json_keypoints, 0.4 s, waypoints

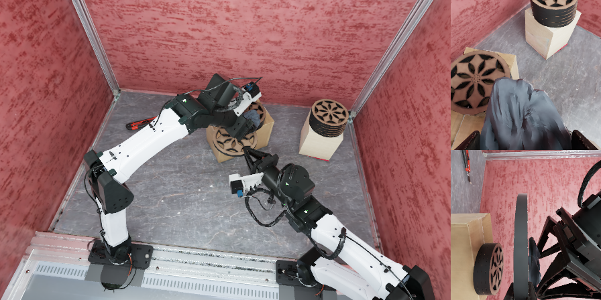R 263 -71 287, 74 67 -3, 4 1 100, 9. L 361 -57 309, 50 -57 -65, -76 -65 0, 74. Camera -159 -31 904, 56 3 -83, 10 -99 3
{"right": {"points": [173.9, -151.5, 290.7, 262.4, -71.3, 271.9, 263.5, -71.0, 301.2]}, "left": {"points": [301.7, 11.3, 387.6, 326.1, -88.0, 309.2, 396.9, -26.8, 309.6]}}

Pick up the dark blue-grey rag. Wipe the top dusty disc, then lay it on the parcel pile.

{"right": {"points": [175.2, -152.4, 293.2, 266.1, -74.1, 282.6, 266.2, -74.1, 302.6]}, "left": {"points": [244.6, 69.2, 379.4, 280.4, -13.4, 295.8, 320.2, 20.4, 295.8]}}
